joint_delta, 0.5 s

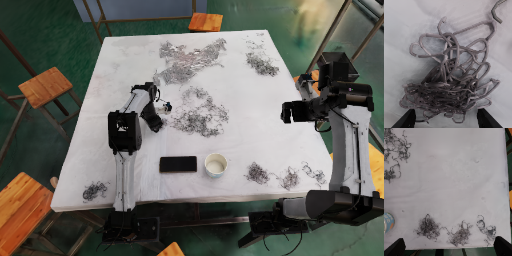R joints -13 77 97 -83 -5 -11, 279 -328 306, 46 -1 -89, -1 -100 1, 95. L joints -7 143 123 -70 -1 50, 476 223 13, 0 2 -100, -84 -55 -1, 67. Camera -139 37 868, 57 -1 -82, -5 -100 -2

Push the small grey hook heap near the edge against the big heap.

L550344332510503533505
